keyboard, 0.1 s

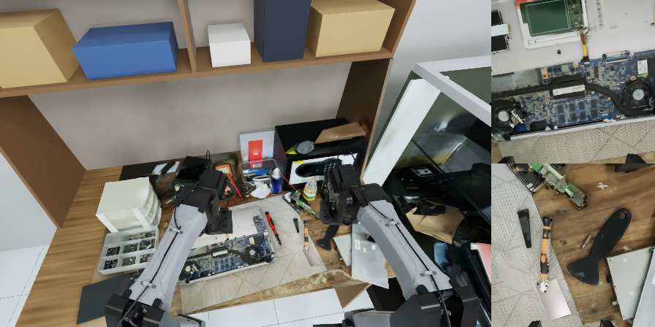R 251 682 397, 1 94 34, 100 1 -7, 37. L -115 666 354, -1 97 23, 100 -1 8, 67. Camera 866, -2 73 69, 100 3 0

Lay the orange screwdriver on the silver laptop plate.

R> a4 f7 w2 e1 x1 L> d7 f6 k1 q1 x1
